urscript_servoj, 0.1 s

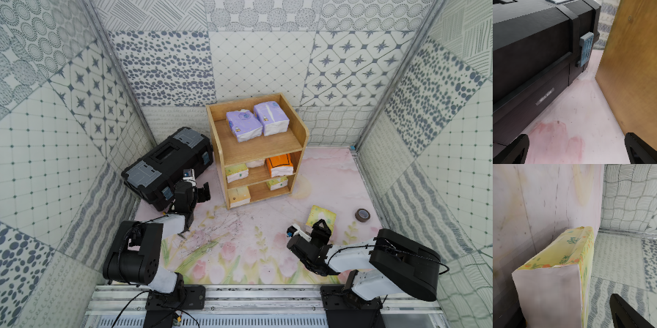R joints 54 83 14 3 65 -25, 235 -239 54, 83 -39 -39, 36 -17 92, 72. L joints -6 86 31 31 -6 -6, 409 278 117, 90 -1 -44, 3 -100 7, 91. Camera -118 57 900, 64 0 -77, 0 -100 0
servoj([0.9439, 1.4442, 0.2465, 0.0447, 1.1375, -0.4439]) # right
rq_move(51) # right
servoj([-0.1101, 1.5048, 0.5326, 0.5368, -0.0976, -0.1099]) # left
rq_move(0) # left

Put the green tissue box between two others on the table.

servoj([0.9390, 1.3360, 0.3105, -0.1911, 1.0039, -0.4011]) # right
rq_move(49) # right
servoj([-0.1049, 1.4602, 0.6624, 0.3801, -0.0743, -0.1101]) # left
